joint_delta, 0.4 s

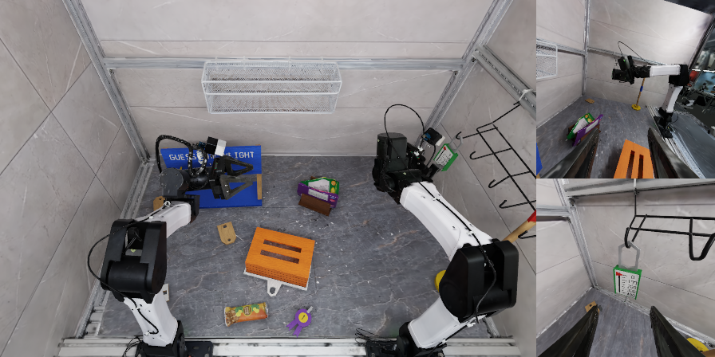R joints 10 94 79 -15 71 28, 428 -393 315, 44 -88 -17, -89 -45 2, 62. L joints -4 103 60 80 81 -50, 364 112 327, 4 -99 11, -98 -1 22, 60. Camera -121 65 891, 64 -1 -77, -1 -100 1

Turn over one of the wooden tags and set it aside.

R505493515462506524501 L500500500500500500501
